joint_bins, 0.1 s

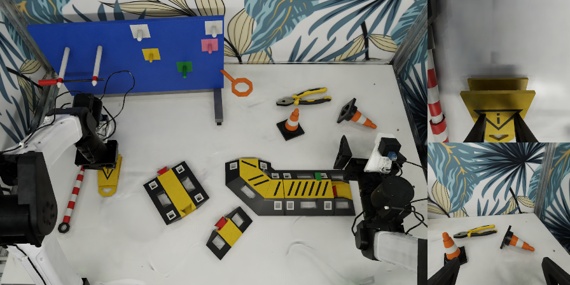R joints -8 82 12 66 -3 1, 366 -343 160, 99 -7 -8, -8 -100 -2, 91. L joints 2 114 78 -52 1 -1, 367 316 31, 2 -1 -100, 5 -100 1, 30. Camera -10 -2 861, 48 2 -88, 1 -100 -2

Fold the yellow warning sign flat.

128 128 128 128 128 128 255 128 129 129 128 128 128 83
